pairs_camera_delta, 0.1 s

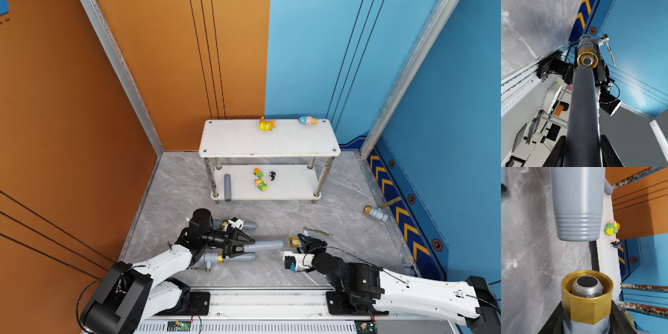R 176 265 764, -43 -32 84, 9 -95 -31, 41. L 1 264 721, 98 18 -3, 15 -90 -41, 33. Camera 893, -1 -65 -76

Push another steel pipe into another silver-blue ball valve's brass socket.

R: position x=-2 y=+0 z=-1 rotation rx=-0.6 ry=-0.5 rz=+0.0 grip=-41 | L: position x=+1 y=-2 z=+0 rotation rx=-0.1 ry=-0.1 rz=+0.0 grip=-33
